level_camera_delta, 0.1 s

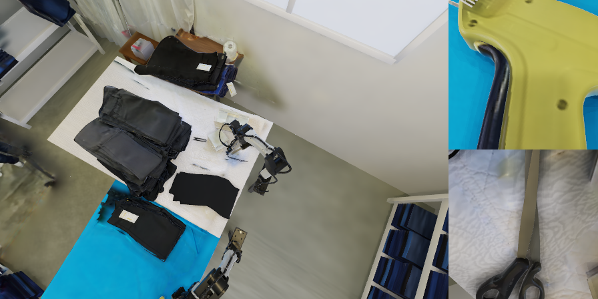R 123 1252 420, 9 99 5, -55 1 83, 38. L -284 1369 -505, -63 66 -41, -55 0 84, 58. Camera 1364, 0 96 29, 100 0 0

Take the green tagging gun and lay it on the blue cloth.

R500500500500500500499 L500500500500500500460
